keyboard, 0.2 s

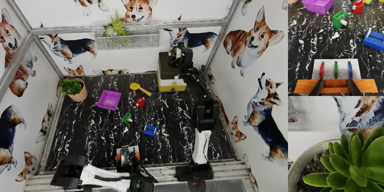R 194 680 762, -16 36 92, 99 2 17, 81. L -96 839 191, -14 58 80, 99 2 16, 40. Camera 954, -1 83 56, 100 1 0

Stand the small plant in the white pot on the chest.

R> a1 f20 w8 x18 L> d1 x11
